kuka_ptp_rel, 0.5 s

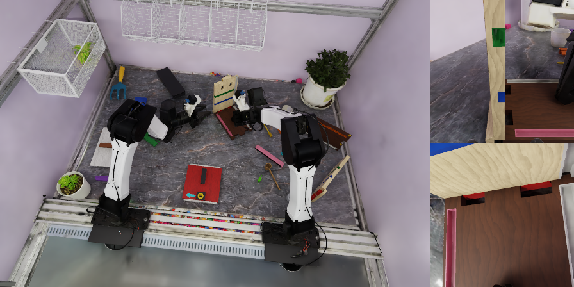R joints 19 124 83 -15 -23 1, 472 -75 28, 37 52 -77, 49 -81 -31, 0. L joints -16 134 60 64 39 8, 484 55 60, 56 -82 -12, -83 -56 -2, 34. Camera -160 -30 888, 50 3 -87, 10 -100 2

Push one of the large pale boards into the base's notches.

L: PTP_REL {A1 -0.29, A2 1.84, A3 2.64, A4 -1.15, A5 -0.25, A6 0.47}
L: GRIP(33.5)
